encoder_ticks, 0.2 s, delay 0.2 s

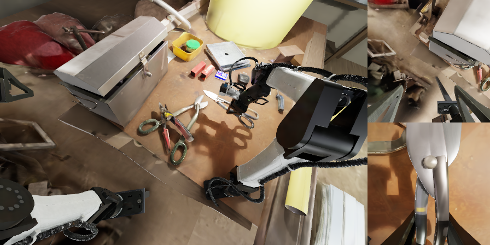R joints -21 104 76 -58 -14 -73, 335 -306 81, 15 21 -97, 79 -61 -1, 47. L joints 40 91 109 -87 18 37, 281 387 304, 46 -2 -89, -2 -100 1, 94. Camera 34 15 574, 44 -15 -89, -13 -99 10
1807,3234,2911,1388,1884,1216,47,2498,3083,3290,1058,2252,2472,94

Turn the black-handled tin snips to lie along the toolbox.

1829,3210,2875,1421,1902,1325,2,2498,3083,3290,1058,2252,2472,94
